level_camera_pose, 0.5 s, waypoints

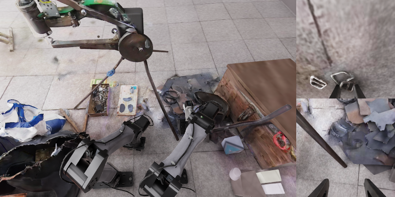R 168 739 319, -11 91 41, 99 8 9, 56. L -78 888 260, 1 100 -1, 99 -1 -15, 21. Camera 901, -1 84 55, 100 2 0
R542685330489591541599508509056 L480722315501600499599499485021

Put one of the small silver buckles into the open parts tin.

R542685330489591541599508509055 L478712313498600496599502484017
